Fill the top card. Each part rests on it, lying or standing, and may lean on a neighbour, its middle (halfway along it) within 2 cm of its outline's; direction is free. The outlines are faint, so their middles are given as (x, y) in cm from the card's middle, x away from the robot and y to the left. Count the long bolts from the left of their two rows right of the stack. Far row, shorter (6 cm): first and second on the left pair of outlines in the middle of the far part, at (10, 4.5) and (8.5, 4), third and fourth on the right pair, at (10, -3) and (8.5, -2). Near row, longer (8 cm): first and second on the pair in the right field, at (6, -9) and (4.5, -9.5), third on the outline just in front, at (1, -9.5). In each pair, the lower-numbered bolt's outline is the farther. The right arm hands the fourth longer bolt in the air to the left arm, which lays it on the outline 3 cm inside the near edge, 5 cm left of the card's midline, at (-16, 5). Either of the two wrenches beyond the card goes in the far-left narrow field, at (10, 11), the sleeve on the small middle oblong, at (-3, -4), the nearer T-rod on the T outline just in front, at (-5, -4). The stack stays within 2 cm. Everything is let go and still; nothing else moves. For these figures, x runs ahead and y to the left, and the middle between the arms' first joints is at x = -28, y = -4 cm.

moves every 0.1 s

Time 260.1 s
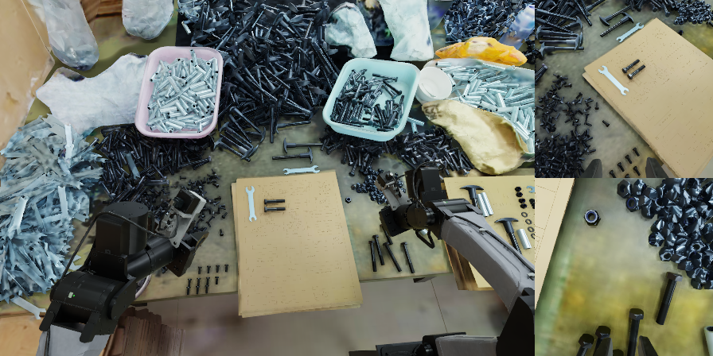C562 R576703330488594533594501533021 L466656301543569558580501440034

R518518498500512499500
R513514503501508498500
R510512505502506498500
R509512505502505498500
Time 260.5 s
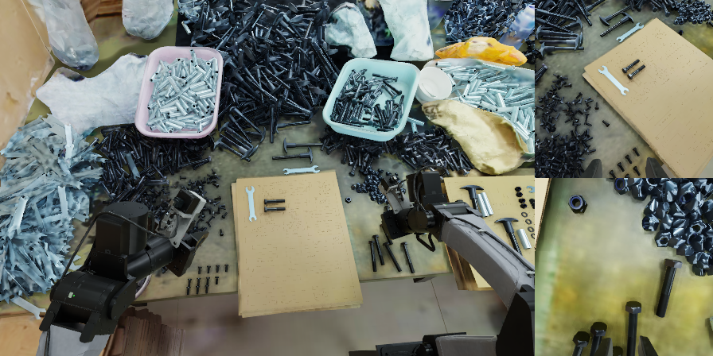C562 R578706329489594531596502528021 L466656301543569558580501440034

R509511505502505498500
R509509505502504497500
R509508505502504497500
R509507505502504497500
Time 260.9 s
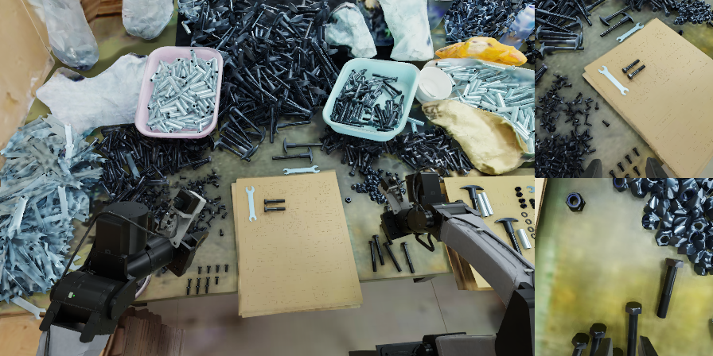C562 R578706329489594531596502528021 L466656301543569558580501440034

R509507505503504498500
R508506504502503498500
R506504503502502498500
R502501504
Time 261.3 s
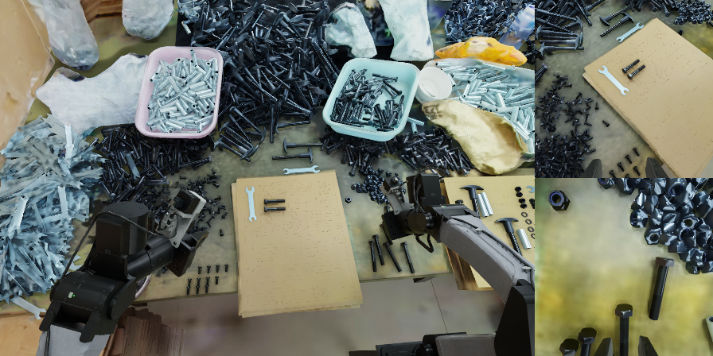C562 R580708330492594533597499525021 L466656301543569558580501440034

R501500503
R500500501
hold
R499501498
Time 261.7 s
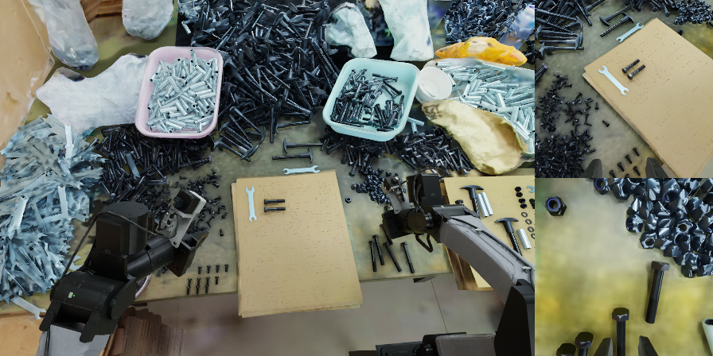C562 R580708330493594534597499525021 L466656301543569558580501440034

R499501498
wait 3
R500506498497500500507
R500511496495499500507
R501520493492499500500
R501525491490499499500
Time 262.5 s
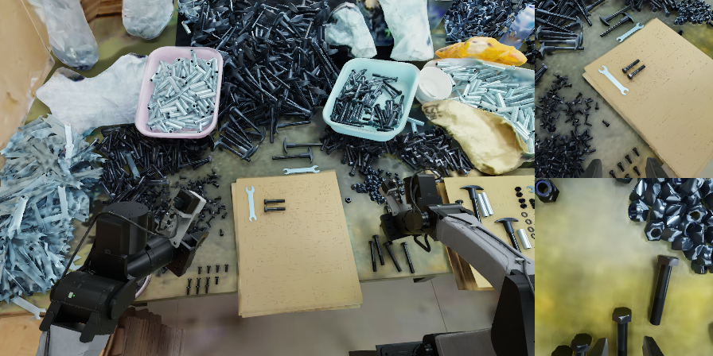C562 R580713329493596528597500525027 L466656301543569558580501440034

R501525490490499499500
R501523491491499500500
R501515493494499500500
R501510495496499500500
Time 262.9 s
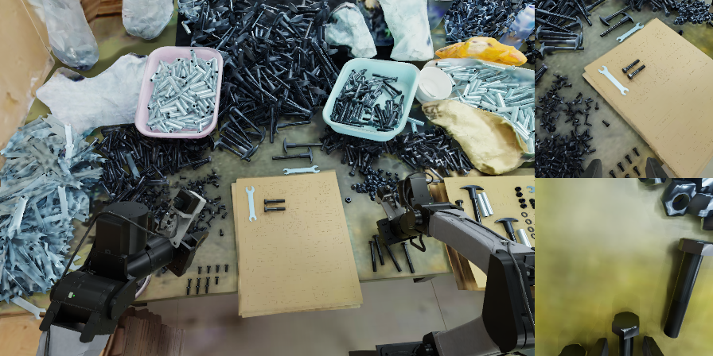C562 R581720326494598519597501525027 L466656301543569558580501440034

R500504497
R500503498
R500504498
R500504498
R500503498
R500503498
R500504498
R500503498
R500503498
R500503498
R500503498
R500503498
R500503498
R500504498498499500473
R500503498498499500473
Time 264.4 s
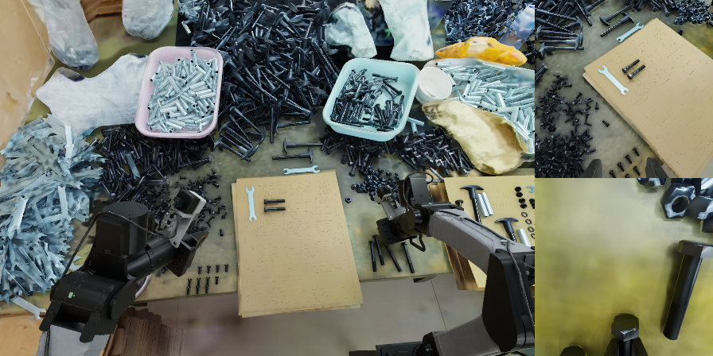C562 R581720327494598520597501525009 L466656301543569558580501440034

R501503496498499500490
R500503496498499500492
R501503496498499500492
R501503496498499500492
R501503497
R501503497
R501494500501499500492
R500484504505499501492
R500469508511499501492
R500454513516499502492
R491440521519494501492
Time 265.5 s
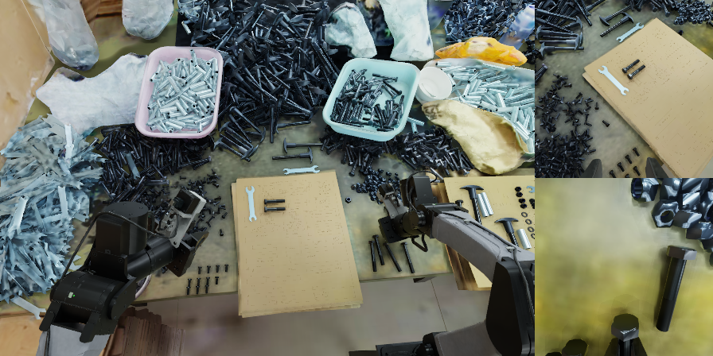C562 R581715328494596526597500525009 L466656301543569558580501440034

R484434527519488501492
R462440537513474498492
R443442546510462496492
R419455546504450494492
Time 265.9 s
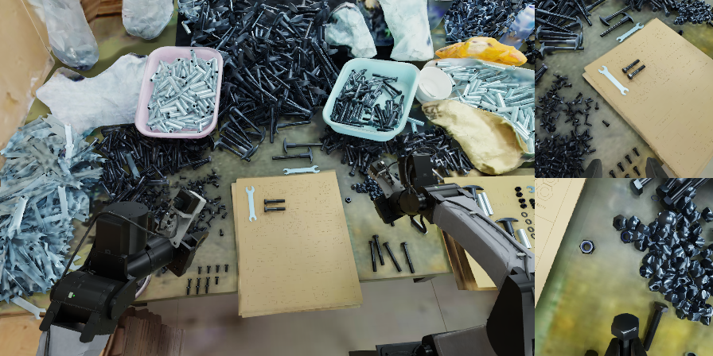C562 R570699342489593536588493546009 L466656301543569558580501440034

R407473538498443492492
R402489521495440491492
R401496508494438492492
R411506493493442493492
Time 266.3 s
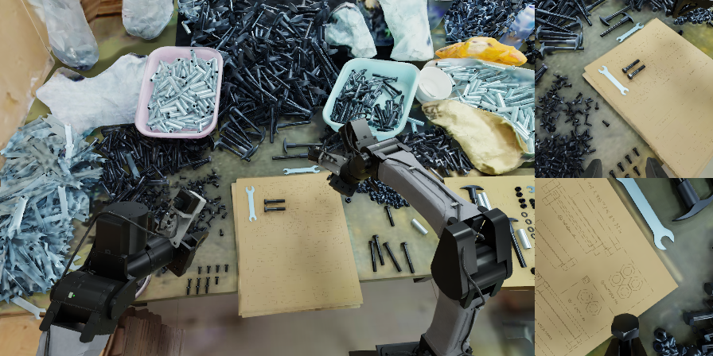C562 R539699355480595524547488587009 L466656301543569558580501440034

R420513485493447494492
R440520477491457495492
R455523475490466495492
R475519477491477496492
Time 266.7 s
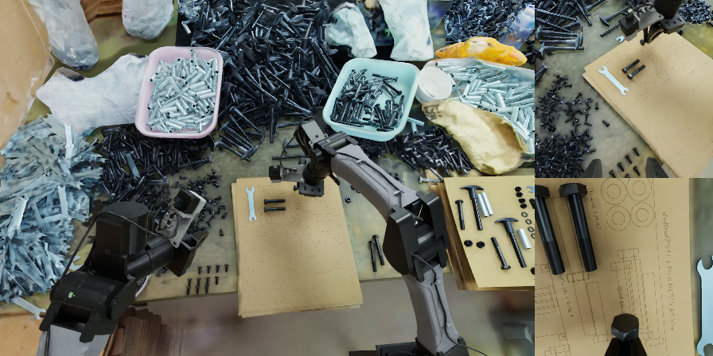C562 R520710352480598507507494600009 L466656301543569558580501440034

R487514481492486498492
R494507485494492499492
R494502489495495500492
R493497491496496501492
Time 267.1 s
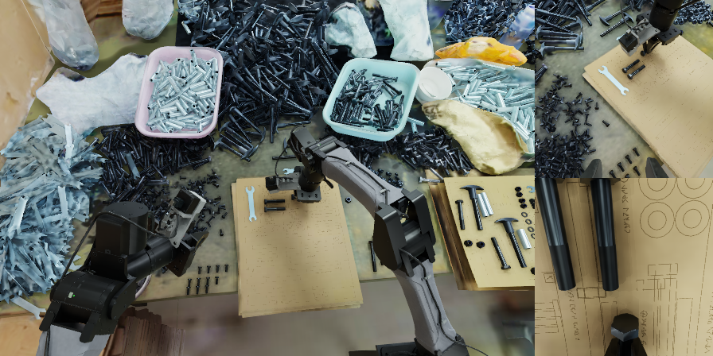C562 R520717350484599500500500600009 L466656301543569558580501440034

R493494492497497502492
R493494492497497502492
R493494491497497502492
R493494492497497502492
R493494492497497502492
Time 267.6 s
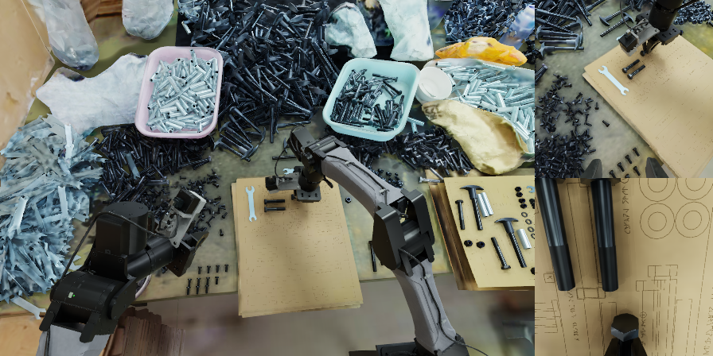C562 R520717350484599500499500600009 L466656301543569558580501440034

R493494491497498502492
R494494492498498502492
R495494493
R496494496
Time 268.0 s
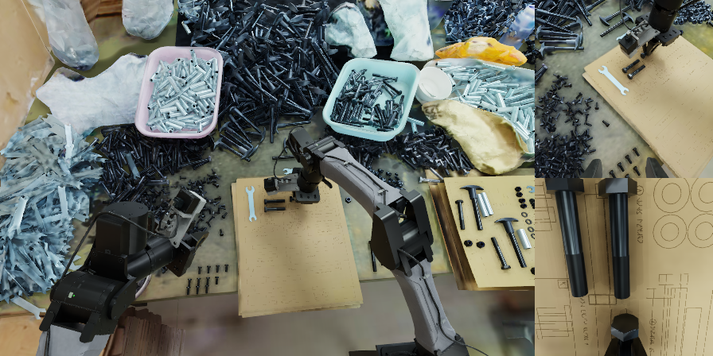C562 R518717348483598497498503600009 L466656301543569558580501440034

R498495498
R500495501
R500495502
R500495502
R500495502
R500495502
R500496502
R500496502
R500496502
R500496502
R500496501
R500496501501500500514
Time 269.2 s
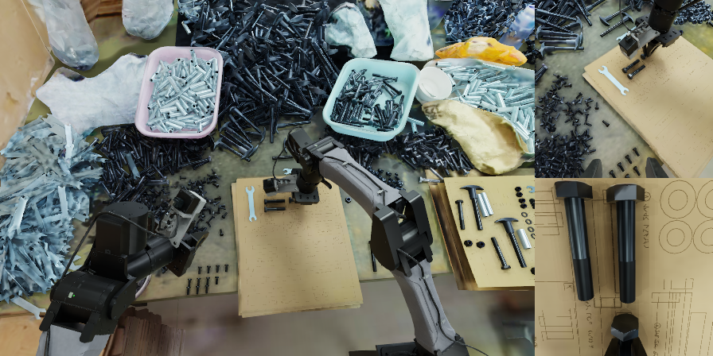C562 R518716347482598497497503600010 L466656301543569558580501440034

R500496501501500500512
R500496501501500500509
R500496501
R500497501
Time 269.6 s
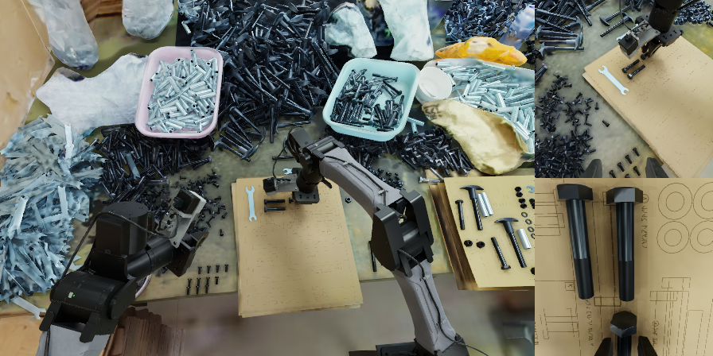C562 R518716347482598497497502600020 L466656301543569558580501440034

hold
R500493502502500501500
R499486503503500502500
R498475504505500503500
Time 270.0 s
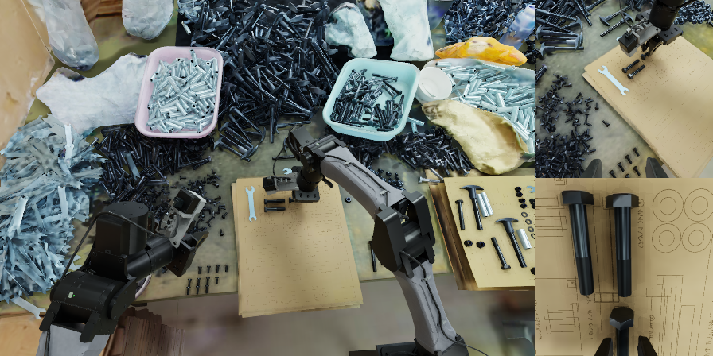C562 R517713348481598499497500600020 L466656301543569558580501440034

R498468505506500504500
R505468507506505504500
R513470509506509504500
R536479514504522503500
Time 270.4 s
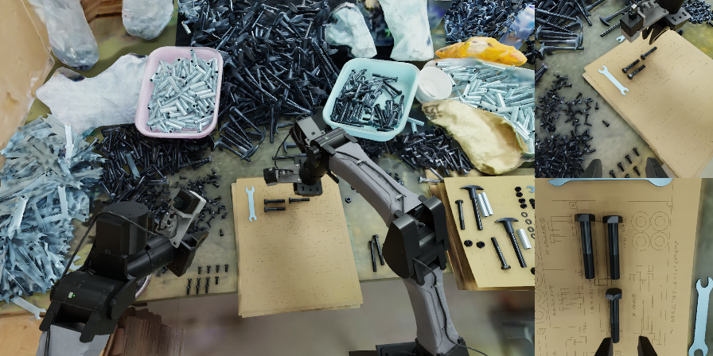C562 R518701349476597507500493600020 L466656301543569558580501440034

R557490519502535502500
R581500524501550503500
R592504526503559504500
R596506518504564506500
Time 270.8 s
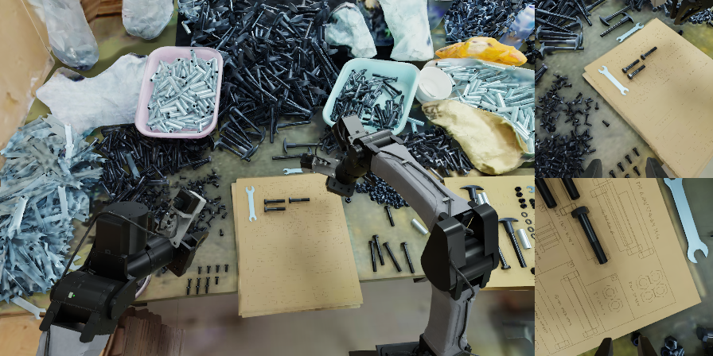C562 R544698350480597514543496590020 L466656301543569558580501440034

R593505512507566508500
R585506505509564509500
R579509500510561508500
R565513499509553507500
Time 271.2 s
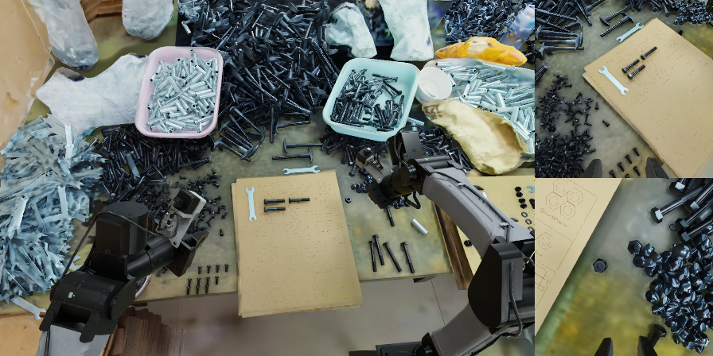C562 R571699345488595527587498549020 L466656301543569558580501440034

R555517498507546506500
R540521501505535504500
R529523502503527503500
R518521505502517501500
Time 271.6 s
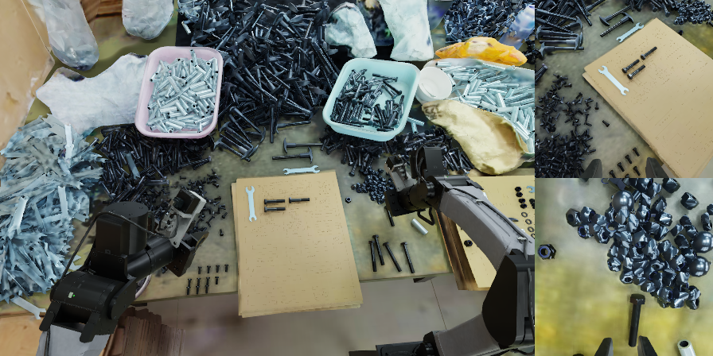C562 R582703342493595530598501519020 L466656301543569558580501440034

R512519507501511500500
R509516508501508499500
R508516507501506499500
R508517506500506499500
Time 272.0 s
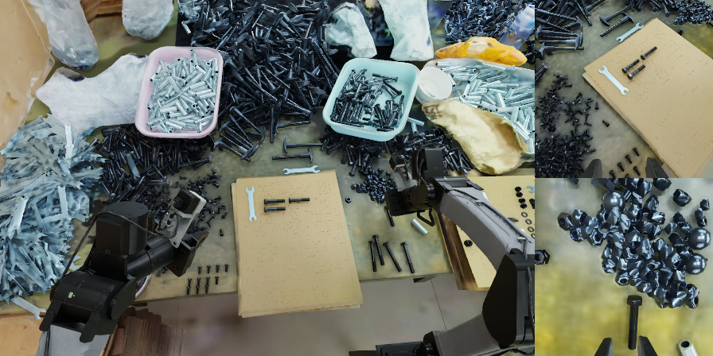C562 R583704342493595531599502515020 L466656301543569558580501440034

R508517505500505499500
R508517504500505499500
R508517504500505499500
R508517504499505499500
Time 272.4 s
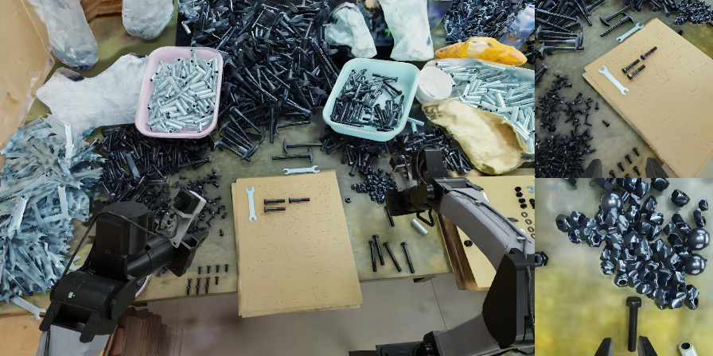C562 R583705342494595532599502514020 L466656301543569558580501440034

R508515504499504498500
R505511504
R503505502
R501501501
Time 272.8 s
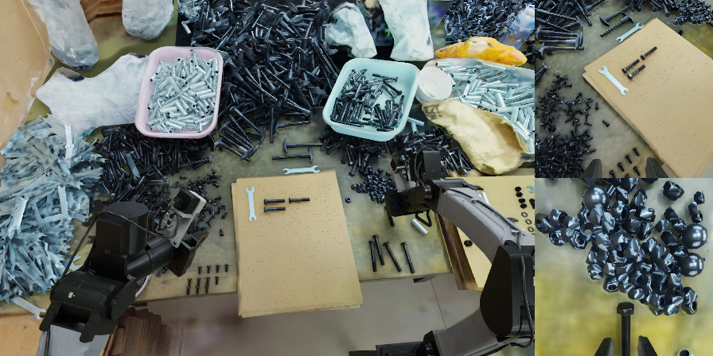C562 R585708343496595531599501511020 L466656301543569558580501440034

hold
hold
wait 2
R500503498499499500508
R501505498498499500508
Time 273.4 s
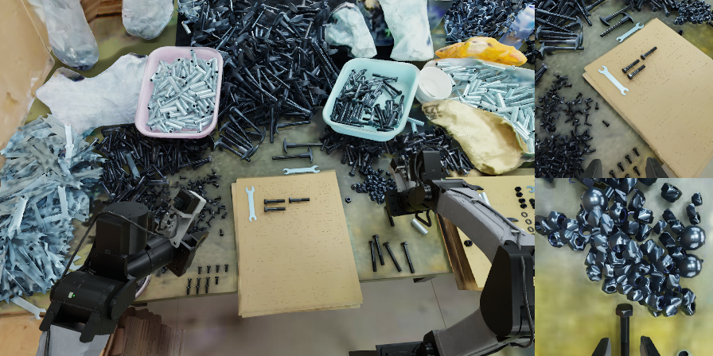C562 R585708343496595532599500511025 L466656301543569558580501440034

R502513497496499500500
R503520495494498500500
R502524494492498500500
R500524493492498500500
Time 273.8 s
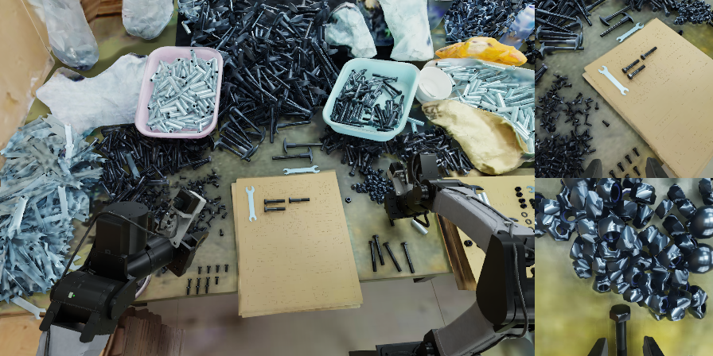C562 R586715342497597525600501509027 L466656301543569558580501440034

R499520494493497500500
R498516495495497500500
R498510497496497500500
R498506498498497500500
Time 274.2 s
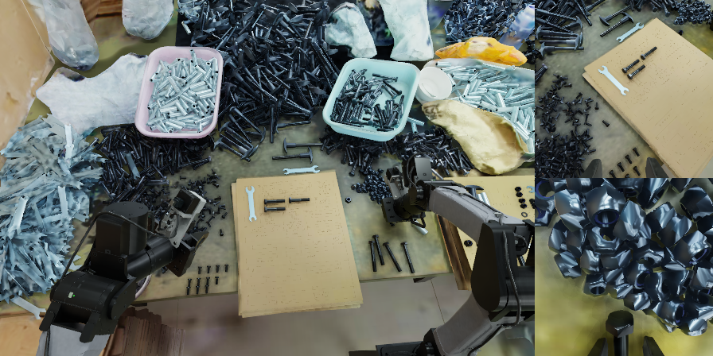C562 R586720340497598520600501509027 L466656301543569558580501440034

R498503499498497501500
R498503499499497501500
R498503499499497501500
R498503499499497501500
R498503499499497501500
R498503499499497500500
R498503499499497500500
R498503499499497501500
R498503499499497501500
R498503499499497501500
R498503499499497501500
R499503499
